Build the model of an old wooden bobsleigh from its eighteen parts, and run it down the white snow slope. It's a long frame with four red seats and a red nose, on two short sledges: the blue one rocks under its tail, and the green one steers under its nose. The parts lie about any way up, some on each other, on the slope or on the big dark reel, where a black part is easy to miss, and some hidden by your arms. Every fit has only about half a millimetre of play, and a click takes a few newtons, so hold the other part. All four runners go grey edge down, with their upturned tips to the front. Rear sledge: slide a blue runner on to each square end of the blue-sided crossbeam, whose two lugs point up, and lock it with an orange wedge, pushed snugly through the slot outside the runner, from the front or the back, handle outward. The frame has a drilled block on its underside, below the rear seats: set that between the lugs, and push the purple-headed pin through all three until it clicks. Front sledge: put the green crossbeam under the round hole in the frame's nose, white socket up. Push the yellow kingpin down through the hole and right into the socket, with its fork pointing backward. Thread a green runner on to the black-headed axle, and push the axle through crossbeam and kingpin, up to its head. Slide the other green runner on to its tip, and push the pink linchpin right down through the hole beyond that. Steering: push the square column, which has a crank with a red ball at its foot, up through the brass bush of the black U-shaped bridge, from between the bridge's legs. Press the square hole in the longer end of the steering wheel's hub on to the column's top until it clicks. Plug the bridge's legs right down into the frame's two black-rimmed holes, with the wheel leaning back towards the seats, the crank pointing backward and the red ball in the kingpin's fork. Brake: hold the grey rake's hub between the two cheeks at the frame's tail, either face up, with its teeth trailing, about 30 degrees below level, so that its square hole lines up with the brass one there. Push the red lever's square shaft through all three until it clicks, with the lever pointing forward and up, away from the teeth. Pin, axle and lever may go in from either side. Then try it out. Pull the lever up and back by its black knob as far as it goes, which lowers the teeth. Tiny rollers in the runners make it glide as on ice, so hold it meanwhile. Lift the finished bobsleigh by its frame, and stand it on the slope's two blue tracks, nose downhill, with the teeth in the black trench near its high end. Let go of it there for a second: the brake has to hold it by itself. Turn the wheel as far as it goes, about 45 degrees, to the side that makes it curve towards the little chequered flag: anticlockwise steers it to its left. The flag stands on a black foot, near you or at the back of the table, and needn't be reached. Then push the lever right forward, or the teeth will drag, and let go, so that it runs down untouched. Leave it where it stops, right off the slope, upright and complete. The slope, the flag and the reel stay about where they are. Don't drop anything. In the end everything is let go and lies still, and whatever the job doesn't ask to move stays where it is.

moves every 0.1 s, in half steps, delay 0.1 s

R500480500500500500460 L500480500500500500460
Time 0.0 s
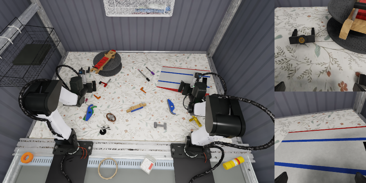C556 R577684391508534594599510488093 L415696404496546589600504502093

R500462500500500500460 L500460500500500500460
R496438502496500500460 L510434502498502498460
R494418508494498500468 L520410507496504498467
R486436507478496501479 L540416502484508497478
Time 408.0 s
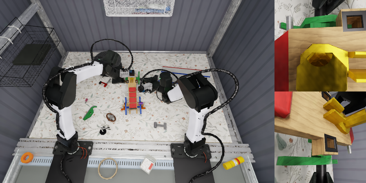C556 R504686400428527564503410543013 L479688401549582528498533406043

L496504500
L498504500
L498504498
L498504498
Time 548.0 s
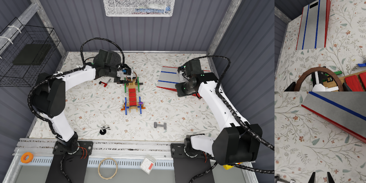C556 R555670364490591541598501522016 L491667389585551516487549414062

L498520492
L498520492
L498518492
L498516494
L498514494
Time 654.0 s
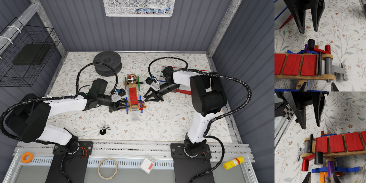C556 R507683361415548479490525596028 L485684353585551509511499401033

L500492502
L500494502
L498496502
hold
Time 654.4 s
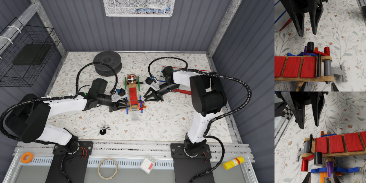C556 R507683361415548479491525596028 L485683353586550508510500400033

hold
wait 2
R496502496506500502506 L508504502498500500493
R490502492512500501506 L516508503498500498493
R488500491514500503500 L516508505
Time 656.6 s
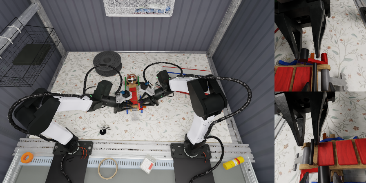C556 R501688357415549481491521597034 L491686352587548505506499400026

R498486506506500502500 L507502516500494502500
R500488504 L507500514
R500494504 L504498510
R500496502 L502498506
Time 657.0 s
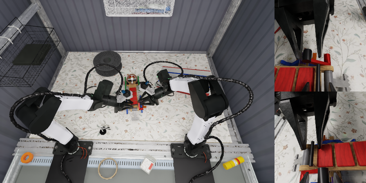C556 R500687358414549483491518598034 L491687353587549506508499400026

hold
hold
hold
hold
R500498502502500500467 L500500498500500500473
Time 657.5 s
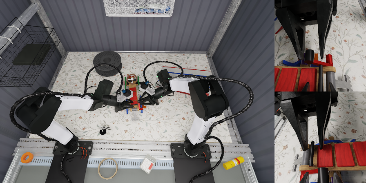C556 R500686358414549483491518598034 L492686354587549508509499400026

R500498502502500500467 L500500498500500500473
R500498502500500502487 L500500498500500500491
R500500500500500502488 L498500502502500500495
R500500500500500502488 L498500502502500500495
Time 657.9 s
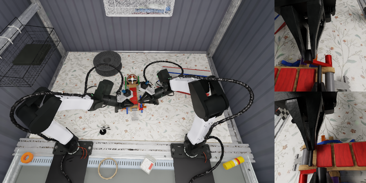C556 R500686358414549483491518598013 L492686353587549507509498400006

L498500502502500500495
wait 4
R500500502 L498498502
R502500504498500500490 L498498504500498500495
R500490498496500500490 L498494504498498500495
R498480492494498500490 L498490504494500500495
R497470486490498500490 L498486506492500498495
R499460484490498500490 L498482506490500498495
R501456476490500500490 L498484506490500498495
R501458470492500502490 L496486504492500498495
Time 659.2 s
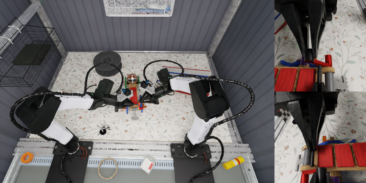C556 R501684358415549483491519598013 L492685354587549506509496400006

R500464466492500502490 L496490504494500500495
R500474464492498502490 L494492502
R500480462492498502490 L494494502
R500484462492498502490 L494496502
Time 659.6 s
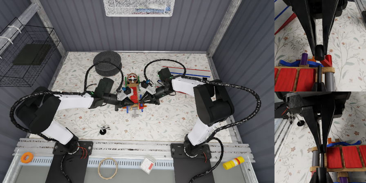C556 R501681355415549482492520598013 L492684354587549505509494401006

R500488460492498502490 L494496502
R500492462492498502490 L494498500
R499496468492498502490 L496498500
R499496474492498500490 L496500500
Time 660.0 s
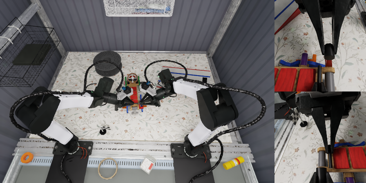C556 R501679352414549483492519598013 L492684354587549504508493401006

R499496478492498500490 L496502502
R499496478492498500490 L498502504
R499498478492498500490 L498502504
R501498484492498500490 L498502504
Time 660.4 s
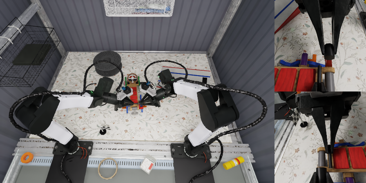C556 R501679351414549483492519598013 L492684354587549503508493401006

R502498492492498500490 L498502504
R502498500492498500490 L498502506
R502498504492498500490 L498502506
R500498506492498500490 L498502504
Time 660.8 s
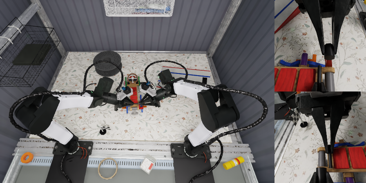C556 R501679351414549483492520598013 L492683354587549503507492401006

R500498504494498502490 L498502504
hold
hold
hold
R498500498 L500504500
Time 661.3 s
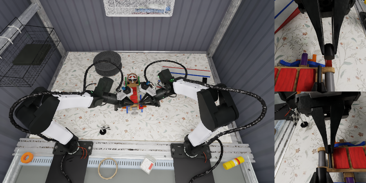C556 R501679351415549483492521598013 L492683354587549503508493401006

R496502494498496502490 L502506496504500500495
R498504492 L504506494
R500506494500498502490 L504508494
R500506496 L504508494
R500506494 L504508494
R500506496 L504508494
R500506494 L504508494
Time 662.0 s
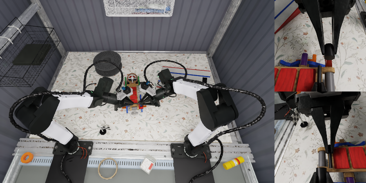C556 R501679351415549483492520598013 L492684354587549504508493401006

R500504496 L502506494
R500502496 L502506496
R500502496 L502504496
R500502496 L502504496
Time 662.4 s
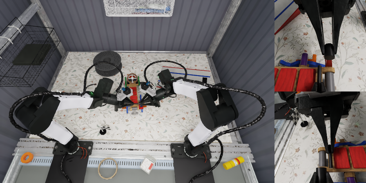C556 R501680351415549483492521598013 L492684354587548505508494400006

R500502496 L502504496
R500502494 L502504496
R500502494 L502504496
R500502496 L500504498
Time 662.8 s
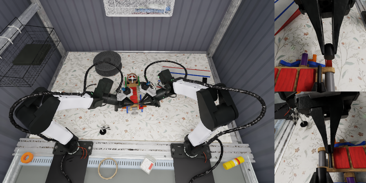C556 R501680351415549483492520598013 L492684354587548505509495400006

R498502496 L500504498
R498500496 L500504498
L500504498
L500504498
R500502496498498500523 L500504498500500502523
R498502496498498500523 L500504498500500502523
R500502498500500500518 L500502498500500500517
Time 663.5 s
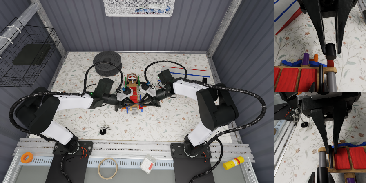C556 R501679350414547481490521597026 L492685355587549507510497401019

R503504512504502496500 L500498490496504498500
R503506514504504496500 L501498488494504496500
R503504514506504496500 L501498488494504498500
R503504514504504496500 L501498488494504498500
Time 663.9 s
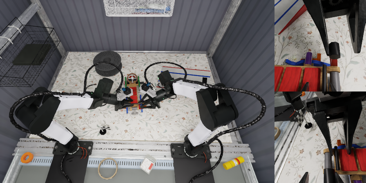C556 R501679349414546479489523597035 L492685356586550509511499401028

R503504514504504496500 L501498488494504498500
R503504514504504496500 L502498490494504498500
R503502514504504496500 L500498492494502498500
R501502512 L500498494
R500500508
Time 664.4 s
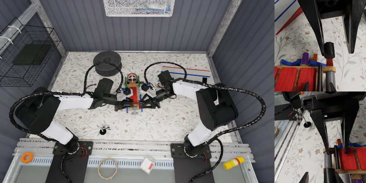C556 R501680349414547480490522597035 L492685354587549507509497400028

R498498506
R500496504
R498496504
hold
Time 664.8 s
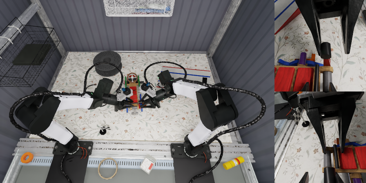C556 R501680350414548481491521597035 L492685354587549506509495401028

hold
hold
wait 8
R512494503 L488494503
R524488507 L476488505
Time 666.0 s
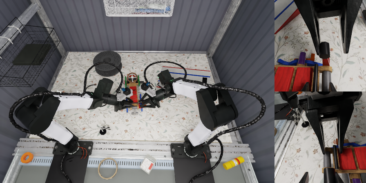C556 R501680350414548481491521597035 L492685354587549506509495401028

R536482508500500498500 L466480502
R542478504 L460476502
R542476496496498494500 L454468504502498502500
R542476492492498490500 L448464508500496504500
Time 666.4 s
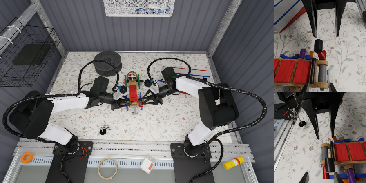C556 R506677355414549485494519598035 L487681355587549508512495401028

R526478491487500481500 L449452524498488506500
R514484489483504471500 L458440538496482508500
R505494486483504471500 L472440539498484506500
R501500486478510465500 L468440543498478508500
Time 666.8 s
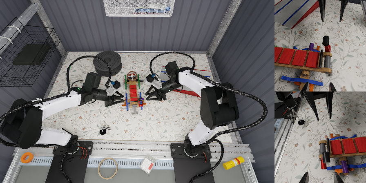C556 R509672357417554486496520598035 L479676357585551512518493402028

R499502488478514461500 L456446548495470512500
R502502490480514465500 L460454546495470512500
R502508498482520463500 L452452548495466512500
R504516500482526459500 L444454549493462512500
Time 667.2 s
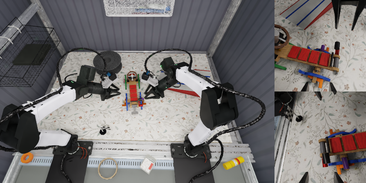C556 R507670357426566486505526596035 L474666363581554522531492405028

R504516498486520467500 L454466542494468510500
R502516506488524466500 L448462542496466510500
R505520512490530464500 L440462543495462512500
R499518518492536460500 L424456549495454512500
